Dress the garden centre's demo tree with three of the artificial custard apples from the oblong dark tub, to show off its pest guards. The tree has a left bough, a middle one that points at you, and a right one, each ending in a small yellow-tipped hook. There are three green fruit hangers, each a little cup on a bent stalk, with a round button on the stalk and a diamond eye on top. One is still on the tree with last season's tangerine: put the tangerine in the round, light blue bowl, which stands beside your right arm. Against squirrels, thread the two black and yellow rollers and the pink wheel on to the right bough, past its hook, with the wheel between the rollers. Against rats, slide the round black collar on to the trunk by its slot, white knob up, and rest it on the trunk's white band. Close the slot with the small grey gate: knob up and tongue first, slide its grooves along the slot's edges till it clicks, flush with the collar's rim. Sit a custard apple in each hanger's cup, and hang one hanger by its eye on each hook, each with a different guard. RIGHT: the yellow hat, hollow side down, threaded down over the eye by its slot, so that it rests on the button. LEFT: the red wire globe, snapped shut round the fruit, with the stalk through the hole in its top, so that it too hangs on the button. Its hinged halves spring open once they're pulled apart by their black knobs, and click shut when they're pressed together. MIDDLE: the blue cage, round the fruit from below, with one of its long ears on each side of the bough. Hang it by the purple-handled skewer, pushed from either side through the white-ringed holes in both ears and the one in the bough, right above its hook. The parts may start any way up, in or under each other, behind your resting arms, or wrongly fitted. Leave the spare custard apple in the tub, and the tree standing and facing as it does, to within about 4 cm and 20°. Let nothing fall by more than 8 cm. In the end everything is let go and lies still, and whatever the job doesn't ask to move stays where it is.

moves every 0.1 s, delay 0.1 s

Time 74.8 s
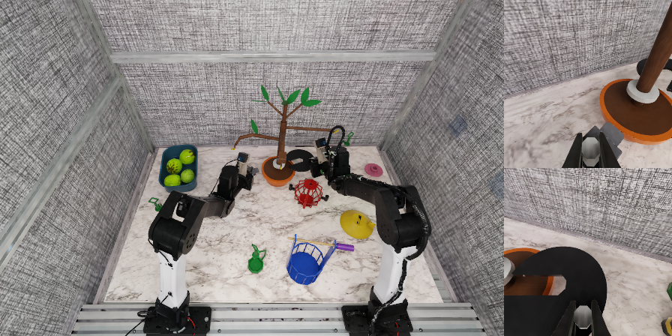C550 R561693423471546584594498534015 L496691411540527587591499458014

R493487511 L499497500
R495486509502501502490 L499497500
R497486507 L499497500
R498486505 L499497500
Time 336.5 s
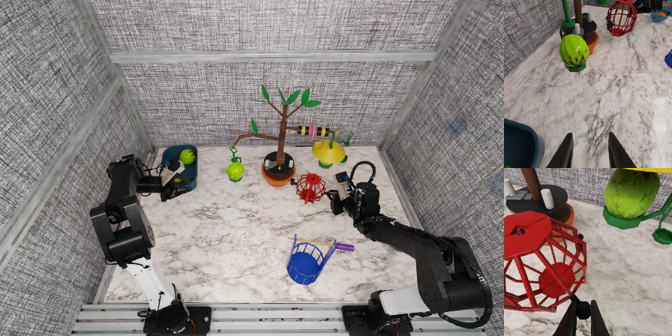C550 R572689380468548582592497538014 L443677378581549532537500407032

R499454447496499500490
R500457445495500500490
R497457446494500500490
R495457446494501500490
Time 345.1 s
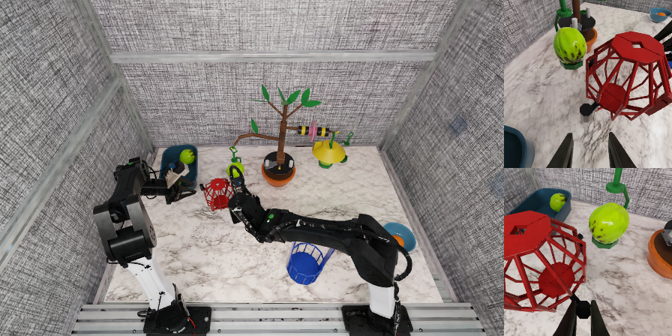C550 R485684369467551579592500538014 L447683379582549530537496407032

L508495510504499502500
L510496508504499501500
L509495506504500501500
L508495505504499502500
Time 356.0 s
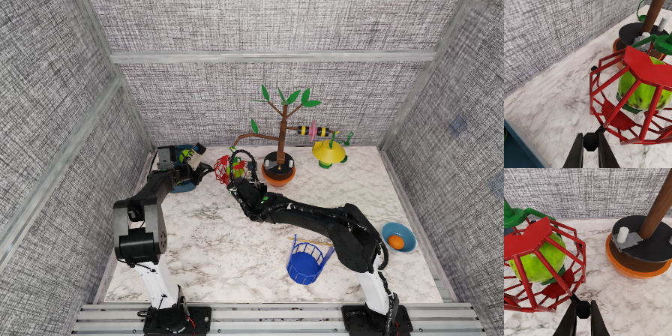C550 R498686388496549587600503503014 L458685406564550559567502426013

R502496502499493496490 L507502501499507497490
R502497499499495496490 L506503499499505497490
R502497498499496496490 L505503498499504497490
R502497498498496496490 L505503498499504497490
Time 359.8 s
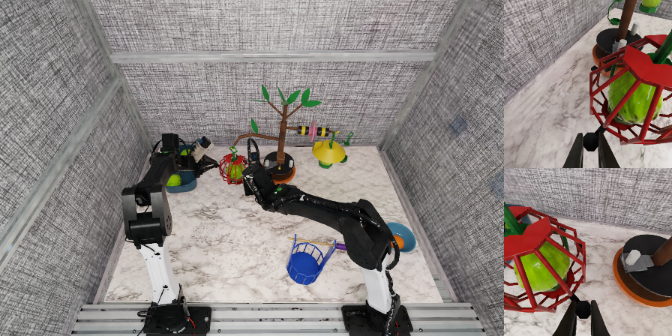C550 R499683394480551583597500523014 L463683410576549542549498413013

R501498499 L502500498
R501498499
R501498499 L501500499
R501498499 L501500499
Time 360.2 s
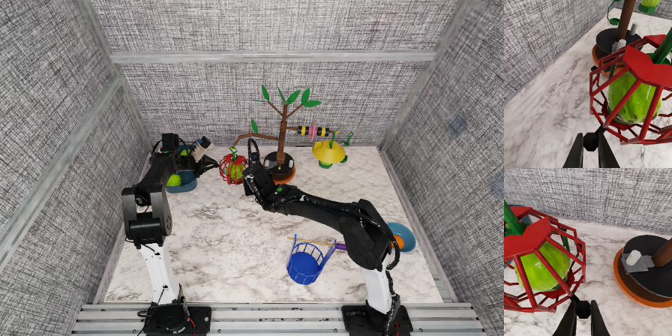C550 R499683394480551584597500524014 L463683410576549542549498413013

R501498499
R501498498 L501500499
R501499498 L501501499
R501499499
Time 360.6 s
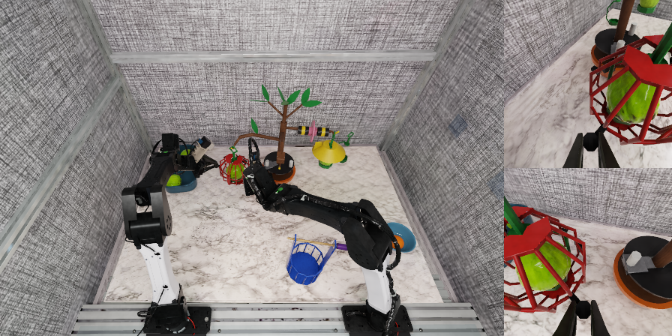C550 R499683394479551583597499525014 L463683409577549541548498413013

hold
hold
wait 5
R500500502500497499490 L502500502500503500490
R499500505500494500490 L504500504500506500490
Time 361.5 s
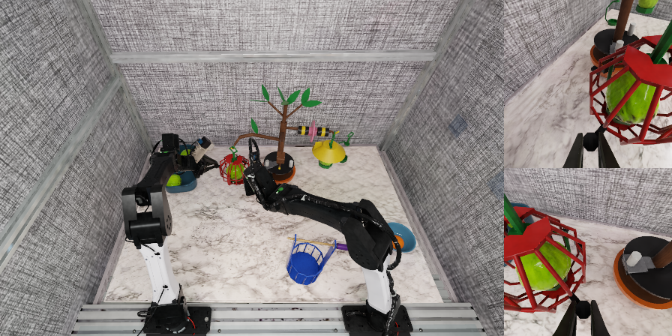C550 R499683394478551583597499526014 L463683409577548541548498412013

R498501506500492500490 L504500505500508501490
R495501507500490501490 L504500503500509502490
R492502506500489501490 L503500500500510502490
R491502505500488501490 L502501499500509502490
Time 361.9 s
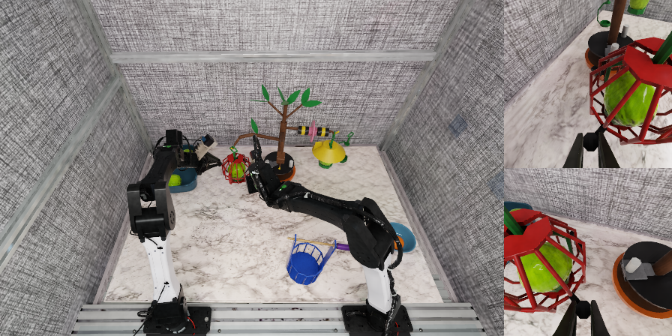C550 R500682397473551581595499533014 L467683412581548533539498408013

R491503503500491501490 L500501498500506502490
R492504500500493501490 L498503496500503502490
R493504499500495501490 L497503496
R493504499500496501490 L497503496
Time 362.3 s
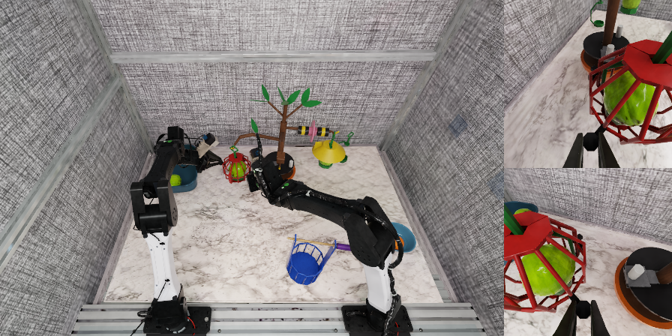C550 R500682398470551581593499536014 L468682412582548530535498406013

R493503499500496500490 L497503496
R493503499500496500490 L497502496
R493503499500496500490 L497502496
R493503499500496500490 L498502496
R493503499500496500490 L498502496
R493503499500496500490 L498502496
R494503499500496500490 L498502496
R494502499500496500490 L498502496
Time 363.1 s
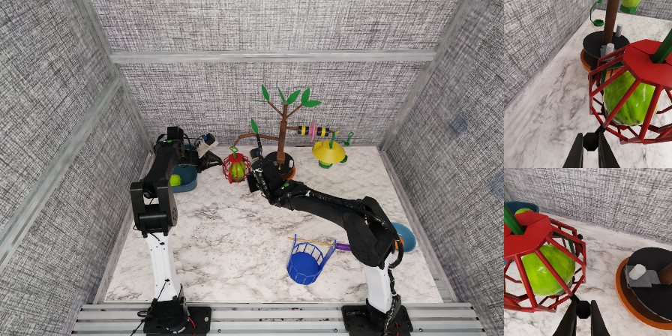C550 R500682398469551580593499537014 L467683412582548530535498406013

R494503499500497500490 L499502497
R494503499500497500490 L499502497
R495502499500497500490 L499502497
R495502499 L499502497
R495503499 L499502497
R495503499 L499502497
R495502499 L499502497
R495502499 L499502497
R495502499 L500502497
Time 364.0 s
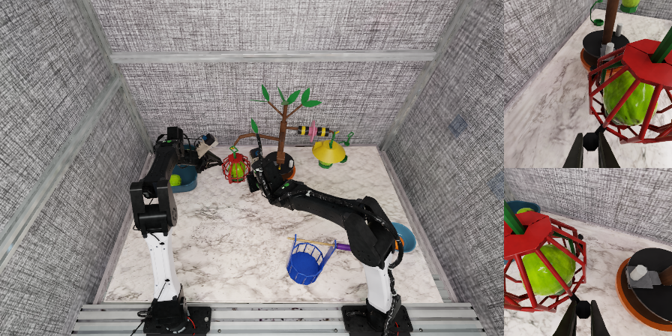C550 R500682398468551580593499538014 L467683412582549530535498406013

R495502499 L500501498
R495502500 L500501498
R496502500 L500501498
R496502500
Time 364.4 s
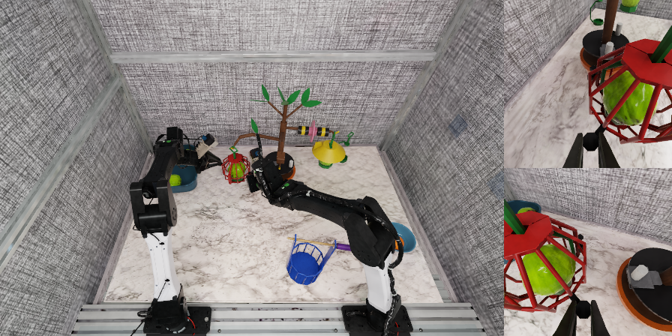C550 R499683397468551580593499538014 L467683412582549529535498406013

R497502500
R496502500
R497502501
R496504500 L499503500
R496507500500500501490 L498505500
R496508500 L498505501
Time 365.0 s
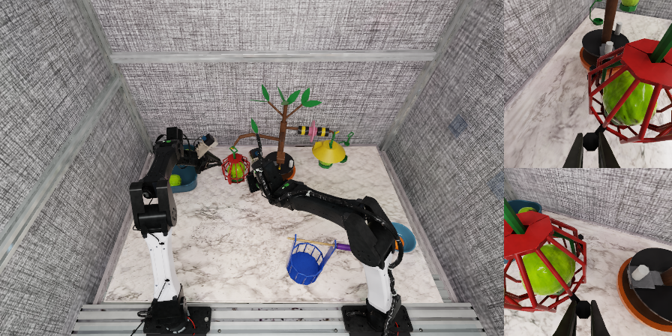C550 R499683397467551579592499538014 L466683411582549529535498406013

R498508501 L498505501
R498507501 L498505501
R498507501 L499505501
R498506501 L499505501
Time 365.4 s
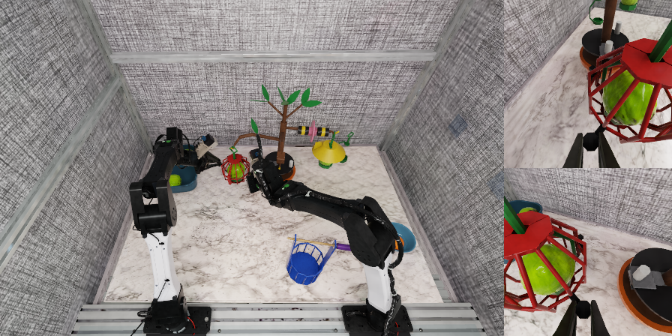C550 R499683397467551580592500539014 L466683411582549529534498406013

R498506501 L499505501
R498506501 L499504501
R498506501 L499504501
R498506501 L499504501
R498506501 L499504502
R499506501 L499504502
R499506501 L500504501
R500504501 L501503501
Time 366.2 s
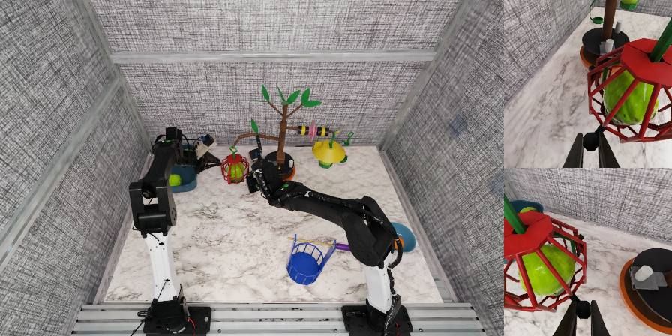C550 R498684397466550580592500539014 L466683411582549529534499406014

R501504500 L501503501
R501504500 L501503501
R501504500 L501503501
R501504500 L501503501
R501504500 L501503501
R501504500 L501503501
R501504500 L501503501
R501503500 L501502501
R501503500 L501502501
R501502500 L501502501
R501502500 L501502501
R501502500 L501502501
R501502500 L501502501
R501502500499501500518 L501502501
R501502500499501500518
